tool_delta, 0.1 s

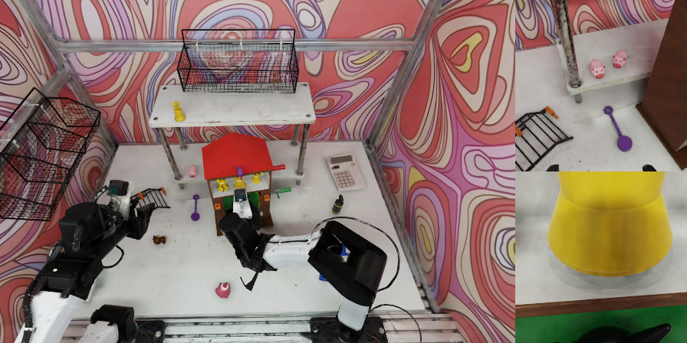R -55 736 459, -12 31 94, 99 1 12, 43. L -310 616 382, 23 41 88, 97 0 -25, 44. Camera 873, 0 78 63, 100 1 0

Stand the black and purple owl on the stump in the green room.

R500501497500500500513 L500500500500500500501
